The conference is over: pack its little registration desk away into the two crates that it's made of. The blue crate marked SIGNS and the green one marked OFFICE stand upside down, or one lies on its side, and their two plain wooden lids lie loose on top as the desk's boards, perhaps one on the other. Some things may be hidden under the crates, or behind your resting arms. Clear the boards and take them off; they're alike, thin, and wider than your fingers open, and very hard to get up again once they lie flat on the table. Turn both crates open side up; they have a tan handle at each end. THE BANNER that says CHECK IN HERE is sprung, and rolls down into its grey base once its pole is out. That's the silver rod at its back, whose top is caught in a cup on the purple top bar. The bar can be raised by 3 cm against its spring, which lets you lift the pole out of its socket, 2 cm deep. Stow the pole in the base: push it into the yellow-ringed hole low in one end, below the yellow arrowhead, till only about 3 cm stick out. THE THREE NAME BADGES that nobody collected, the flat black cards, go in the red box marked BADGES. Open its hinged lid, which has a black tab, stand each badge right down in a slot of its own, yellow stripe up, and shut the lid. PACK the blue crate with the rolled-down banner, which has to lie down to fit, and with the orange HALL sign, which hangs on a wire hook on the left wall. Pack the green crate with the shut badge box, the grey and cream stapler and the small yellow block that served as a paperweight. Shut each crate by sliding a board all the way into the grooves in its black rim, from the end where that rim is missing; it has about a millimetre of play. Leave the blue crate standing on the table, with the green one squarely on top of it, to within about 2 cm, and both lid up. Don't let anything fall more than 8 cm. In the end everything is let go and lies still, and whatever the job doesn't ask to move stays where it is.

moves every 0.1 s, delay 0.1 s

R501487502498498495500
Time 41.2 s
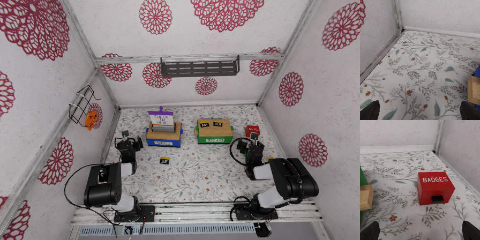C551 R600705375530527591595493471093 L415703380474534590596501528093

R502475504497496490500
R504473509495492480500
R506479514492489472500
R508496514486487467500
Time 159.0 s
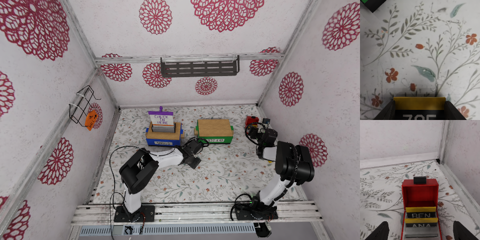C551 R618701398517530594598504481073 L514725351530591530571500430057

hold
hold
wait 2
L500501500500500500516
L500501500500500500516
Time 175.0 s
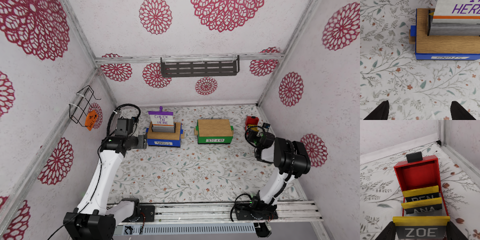C551 R617712397515534593595520477057 L440672356505582557600500492072

R505455509516498492500
R505463507513499493500
R504466506511499494500
R504468506511499495500
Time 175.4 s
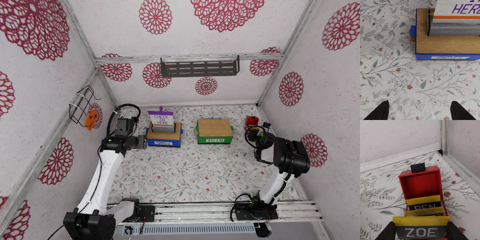C551 R617709398515528595596520479057 L440672356505582557600500492072

R505469505510499495500
R505469505510499495500
R504470505510499495500
R504470505510499495500
R504470505510499495500
R505470505510499495500
R505470505509499495500
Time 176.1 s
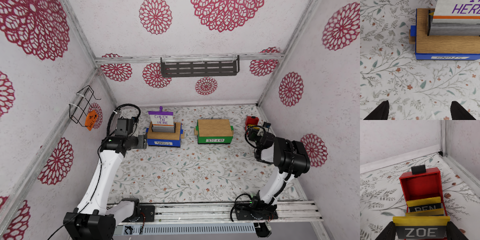C551 R617708398515527595596519479057 L440672356505582557600500492072

R504473504509499495500
R503474504508499496500
R503474504508499496500
R503476504507500496500
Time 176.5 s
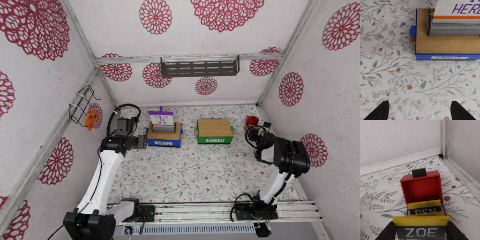C551 R617707398515526595596519480057 L440672356505582557600500492072

R504476504507500496500
R504476504507500496500
R504476504507500496500
R504476504507500496500
R504476504507500496500
R504477504507500497500
R503481504506500497500
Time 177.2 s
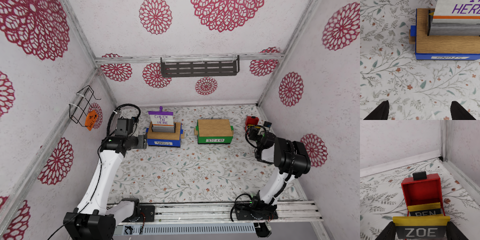C551 R618703399515522596596518481057 L440672356505582557600500492072

R501489503504500498500
R500495502
R500496501
R500498501
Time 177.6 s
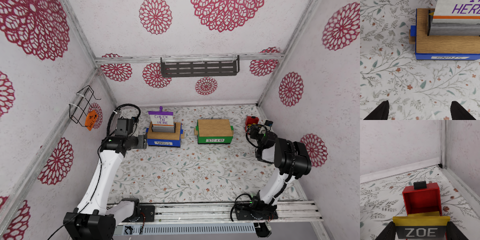C551 R618702399516520597597517481057 L440672356505582557600500492072

R500498501
R500498501
hold
R500498501
R500510503499499501500
R501532505498498503500
R501544506497498504500
R501543503496498504500
R499524500498499503500
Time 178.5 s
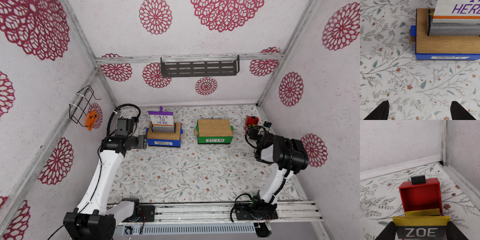C551 R619712400514523596597518481057 L440672356505582557600500492072

R499503501
R499502501
R499505501
R499507500
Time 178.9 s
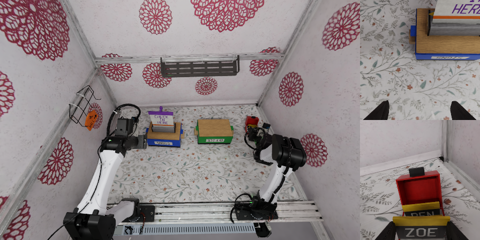C551 R619711400514521597597518482057 L440672356505582557600500492072

R499508500498500503500
R499509500498500503500
R499509500498500503500
R499508500498500503500
R499509500498500503500
R499509500498500503500
R499509500498500503500
R499509500498500503500
R499509500498500503500
R499509500498500502500
R499509499
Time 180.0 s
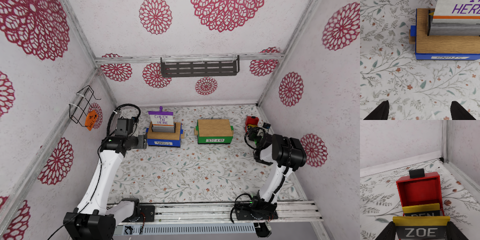C551 R619710401514520597597518482057 L440672356505582557600500492072

R499508499
R500506499
R500506499
R500506499
R499506499
R499506499
R499506499
R499506499
R499506499
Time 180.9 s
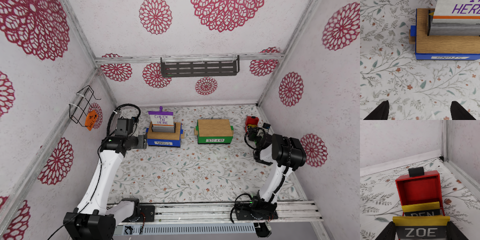C551 R619711401514521597597519482057 L440672356505582557600500492072

R500505499
R500504499
R500504499
R499506499498500501500
R499508499497500501500
R499510498496500501500
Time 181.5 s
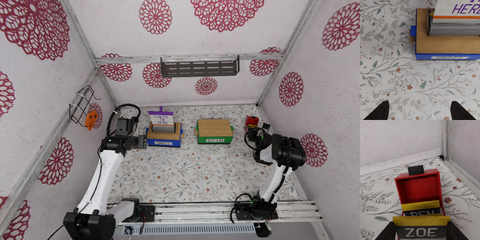C551 R619712401514522597596519482057 L440672356505582557600500492072

R499511498495501501500
R499510499495501500500
R500508499496501500500
R500507499497501500500
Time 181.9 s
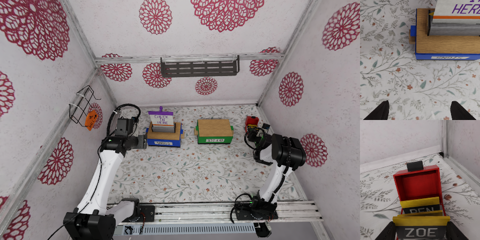C551 R619713400514524596596519481057 L440672356505582557600500492072

R500505498
R500505498
R500505498
R499505498
R500505498
R500505498
R500505498
R500505498
R500505498
R499505498
R500505499
R499504499
R499504499
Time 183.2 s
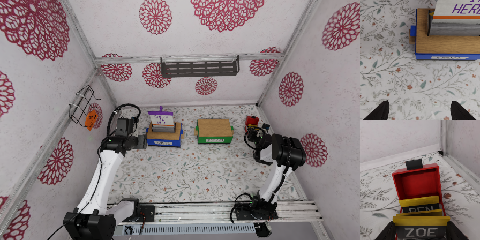C551 R619714400514525596596519481057 L440672356505582557600500492072

R499503499
R499503499
R499503499
R499503499
R499503499
R499503499
R499502499
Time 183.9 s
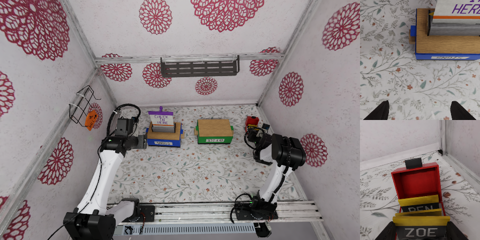C551 R619714400515526596596519480057 L440672356505582557600500492072

R499502499
R499502499
R499502499499499498500
R499501500499500496500
R500501500499500494500
R500501500499500493500
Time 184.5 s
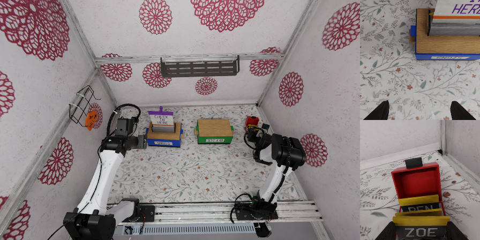C551 R619714400515526595596517480057 L440672356505582557600500492072

R501500500499500492500
R501499501499500492500
R501499501499500494500
R501498500500501496500
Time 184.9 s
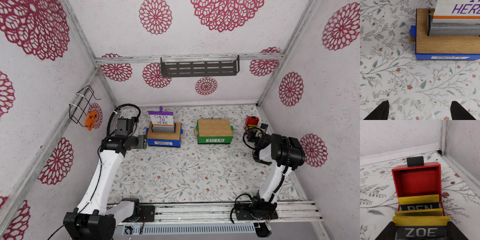C551 R619715400517526595597511480057 L440672356505582557600500492072

R501498500500501497500
R502498500
R501499500500500497500
R500501500499500496500
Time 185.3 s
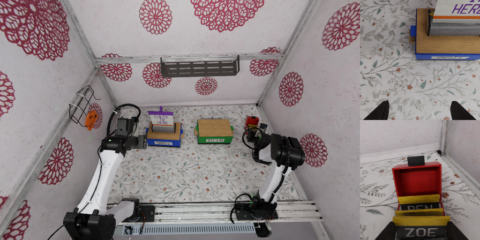C551 R619715400517527595597510480057 L440672356505582557600500492072

R500503500498500495500
R500505500497500495500
R499506500496500496500
R499507500496500497500
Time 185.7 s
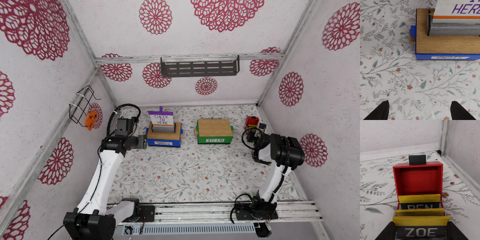C551 R618716400518528594598506480057 L440672356505582557600500492072

R499508500496499497500
R499507501496499497500
R499505501497499498500
R499505501497499499500
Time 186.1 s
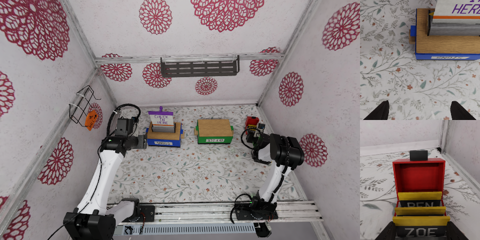C551 R618717400519530594598503480057 L440672356505582557600500492072

R499505500
R499505500
R499505500
R499505500
R499505500
R500500500500500500500
hold
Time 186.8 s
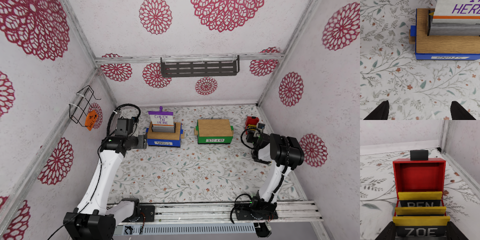C551 R618717400519530594598502480057 L440672356505582557600500492072

hold
hold
R500500500500500500516
R500500500500500500516
R499492494501500500511
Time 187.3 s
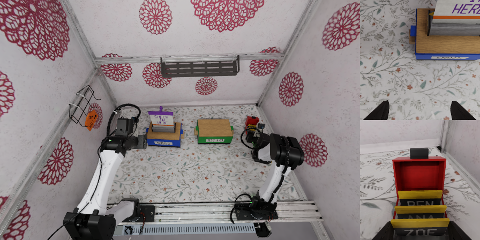C551 R618718400518532593598503480072 L440672356505582557600500492072

R498481489
R497466483504500499500
R496451481505500499500
R498435485506500498500
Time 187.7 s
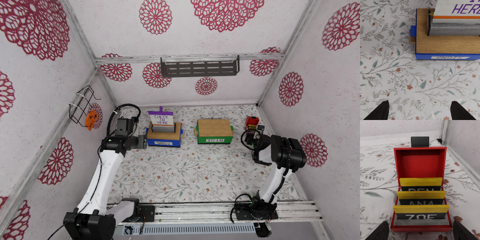C551 R617715395518535592598503480072 L440672356505582557600500492072

R499430488506500499500
R501444498500496494495
R503461507494491489495
R505480519488486481490
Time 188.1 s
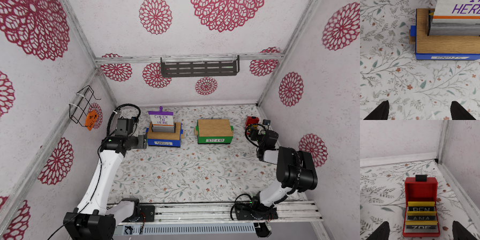C551 R617696395517533593599496484067 L440672356505582557600500492072

R505490524485481475490
R504495526484478471490
R503501527482476470490
R503504526481475469490
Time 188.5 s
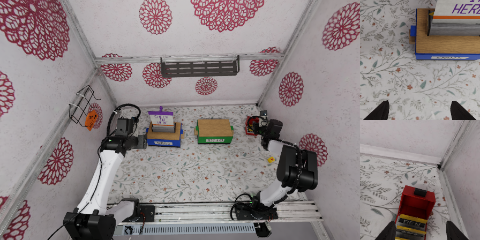C551 R619694405510545589595469506051 L440672356505582557600500492072

R503503526482475469490
R504502525482475469490
R504503524482475469490
R504503524481475469490
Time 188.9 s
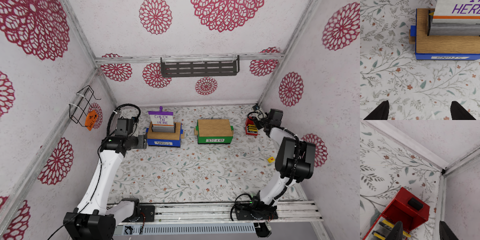C551 R621694413506557582580448530038 L440672356505582557600500492072

R504503524481475469490
R503504523481475469490
R503505522480475469490
R504507520480476469490
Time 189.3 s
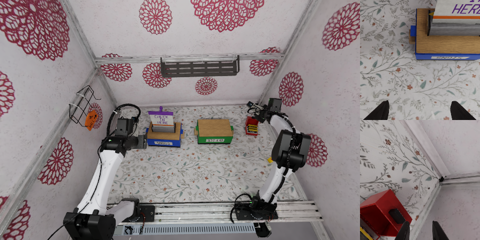C551 R623694425507570571547435560021 L440672356505582557600500492072

R505508520480477469490
R503527511484482477491
R502545504488488484493
R502542496492493491494
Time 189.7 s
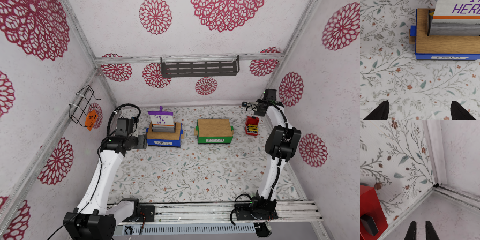C551 R624699430511578562522437575009 L440672356505582557600500492072

R503526499496496495495
R503505505501498497500
R503494508504499498500
R502492508505499499500
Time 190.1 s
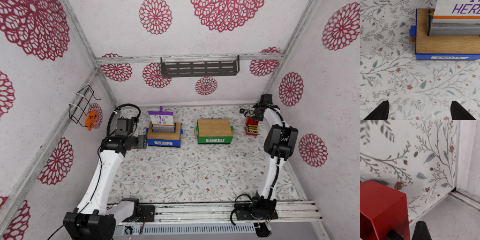C551 R624707427512582556518442580000 L440672356505582557600500492072

R502492508505500499500
R502492508505500499500
R501493508505500499500
R501493508504500499500
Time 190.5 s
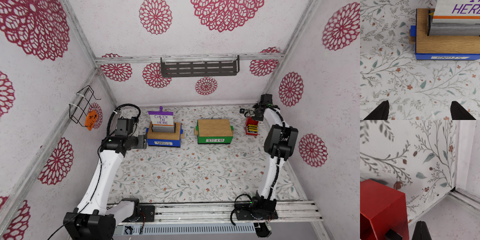C551 R624707427512581557518442579000 L440672356505582557600500492072

R501493507504500499500
R501493507504500500500
R500493507504499500500
R500493507504499500500
R500493507504499500500
R500494507504500500500
R500493507504500500500
R500494507504500500500
R500494507504500500500
R500494507504499500500
R500494506504500500500
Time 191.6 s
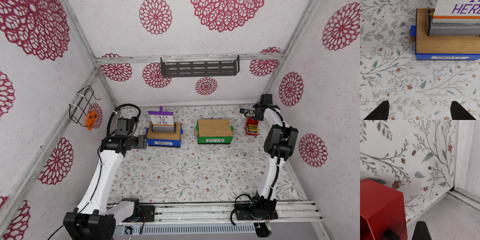C551 R624706428513581557517441579000 L440672356505582557600500492072

R500494506504500500500
R500495506503500500500
R500495505503499500500
R500495505503500500500
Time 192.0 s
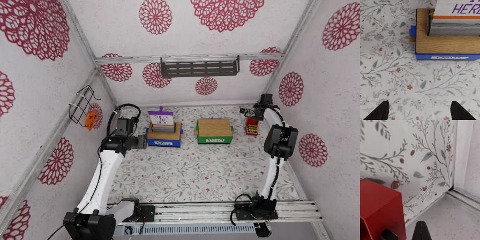C551 R624706428513581558517441579000 L440672356505582557600500492072

R500495505503500500500
R501503514503500500500
R503510523503499500500
R505517529503499500500
R504521528
R500516511
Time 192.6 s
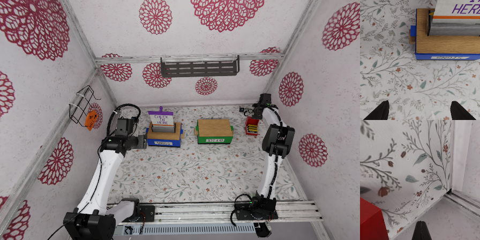C551 R626712435513580559517440578000 L440672356505582557600500492072

R496508497
R494497487
R493489480
R492488476
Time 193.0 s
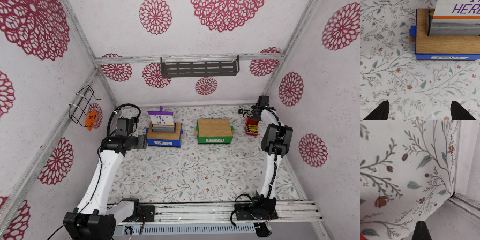C551 R625713433514578561516438577000 L440672356505582557600500492072

R492488475
R493488474
R493487475
R493487473
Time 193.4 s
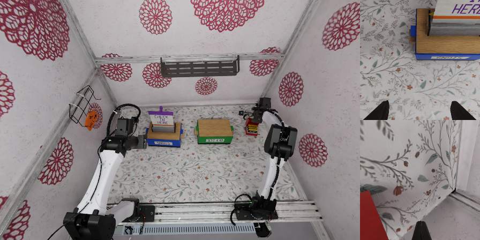C551 R624710427514579560516438577000 L440672356505582557600500492072

R494487473
R494488473
R495487474
R496485475
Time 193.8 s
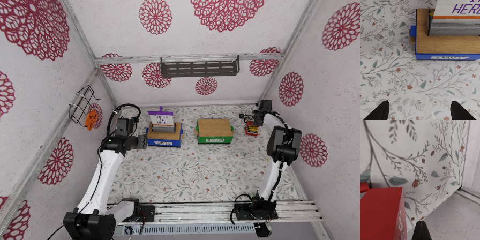C551 R621711417513582556517442580000 L440672356505582557600500492072

R497480478505500500500
R497478480506500500500
R497481480506500500500
R498486482507500500500
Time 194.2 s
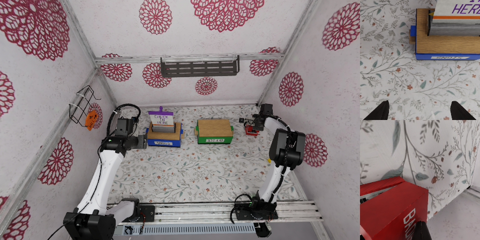C551 R619711408512583555517444581000 L440672356505582557600500492072

R498489485507500500500
R500489492507500500500
R501488496507500500500
R502491496507500500500
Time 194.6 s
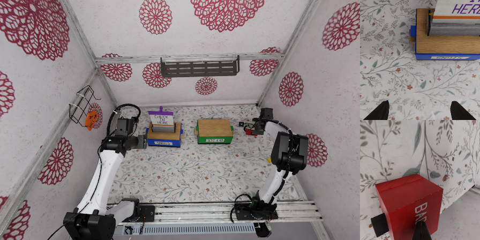C551 R618712404513582556517443580000 L440672356505582557600500492072

R502493495506500500500
R501495494505500501500
R501497494503500501500
R501500493
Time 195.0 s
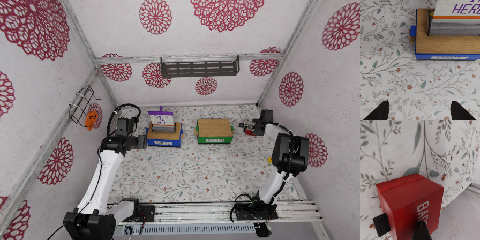C551 R618712403513580559516440578000 L440672356505582557600500492072

R500502491
R500504490
R500504490
R500504491
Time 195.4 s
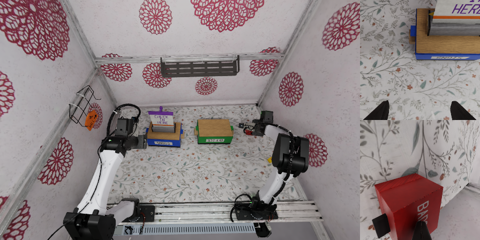C551 R618712403514578561516437576000 L440672356505582557600500492072

R500504491
R500504490
R500504491
R500504491
R500504491
R500504491
R500504491
R500503491
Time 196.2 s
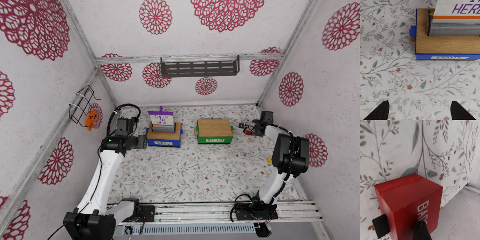C551 R618712403513578562516437576000 L440672356505582557600500492072

R500503492
R500503494
R500503495
R500503496
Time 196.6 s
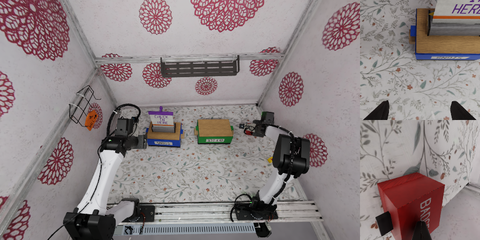C551 R618712402513578562516437576000 L440672356505582557600500492072

R499490489 L490501494500495500500
R498477483 L481501489500491500500
R497465481 L471501481500486500500
R497455488 L462502474500482500500
R498454495503500499500 L464503473499482500500
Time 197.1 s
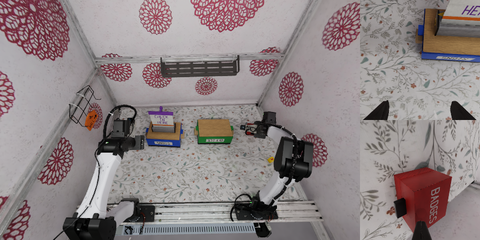C551 R617707395512582557518442580000 L434671353499581559600499502072

R499448501504499499500 L465505473498482500500
R499443505505499499500 L465506473497482500500
R499440506505499500500 L465507473497482500500
R490444506505499503507 L463507472497482500500
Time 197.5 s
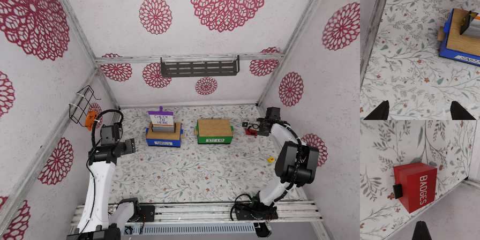C551 R617696394512582556517443580000 L422670347488581558598499521072

R480451504503497505507 L463506471497481500500
R475461503502497507507 L467506473497483499500
R464470503501496510508 L474507477497487499500
R454477504501496513508 L479507480497489499500
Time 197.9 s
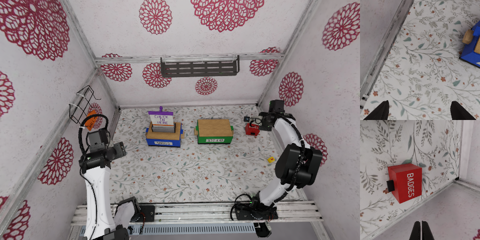C551 R612686394507583555518445581008 L410670340477581554592499540072

R448481505500495515505 L482507482497491499500
R462482506502497512500 L490506486498494500500
R462482508502497513508 L494506489498496500500
R460485508502497514508 L496505491498498500500
